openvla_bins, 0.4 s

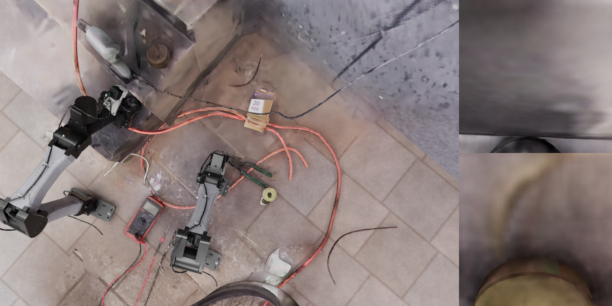R -64 121 1182, -1 12 99, 91 42 -4, 87. L -348 -175 995, 52 -54 66, 75 66 -5, 81. Camera 1205, 0 -8 -100

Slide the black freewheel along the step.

128 128 128 128 128 127 237 128 128 129 128 128 129 224
